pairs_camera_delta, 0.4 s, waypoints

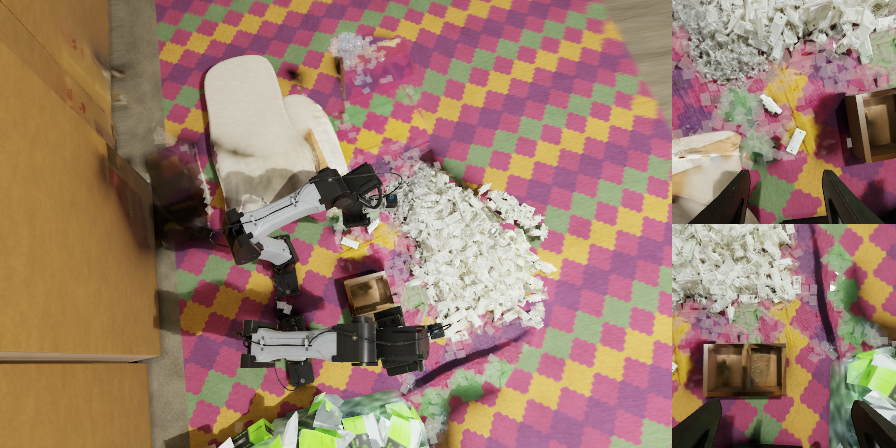R 158 268 943, 47 18 87, 22 92 -31, 92. L 78 -24 1134, 37 27 89, 5 95 -31, 53. Camera 1292, 0 -32 -95

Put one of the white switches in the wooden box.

L: position x=-37 y=+67 z=+148 rotation rx=+0.7 ry=-1.5 rz=+26.7 grip=-2
